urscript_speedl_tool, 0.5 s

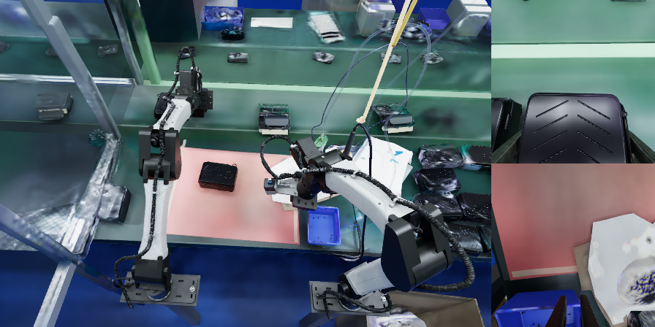R 154 796 400, -17 98 12, 12 -10 99, 13. L -179 822 851, 3 65 76, 100 2 -5, 88. Camera 891, 1 83 56, 100 -1 0

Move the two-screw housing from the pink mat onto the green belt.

speedl(in_tool([-0.094, -0.023, 0.000, -0.03, -0.06, 0.01]), a=5) # right
rq_move(223) # right
speedl(in_tool([-0.039, 0.001, 0.030, 0.01, 0.00, 0.00]), a=5) # left
rq_move(32) # left
